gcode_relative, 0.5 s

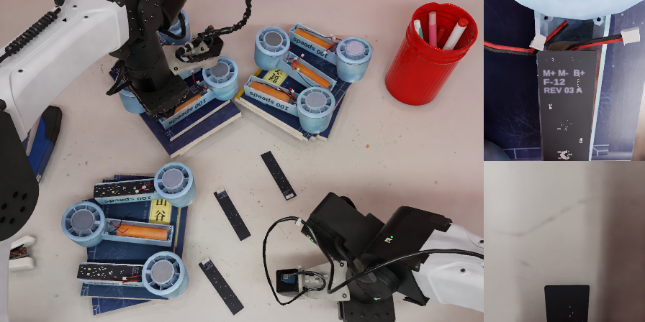R 119 -175 13, -1 -1 -100, 100 -2 -1, 42. L 402 109 89, 5 -7 -100, -82 -58 0, 19. Camera -2 -3 711, 44 -2 -90, -2 -100 1

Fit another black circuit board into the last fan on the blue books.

T1 G91 G1 X-1.1 Y-1.0 Z0.3 A0.0 B0.0 C0.0 S43.6
T2 G91 G1 X-1.3 Y0.3 Z0.2 A0.0 B0.3 C0.2 S0.0
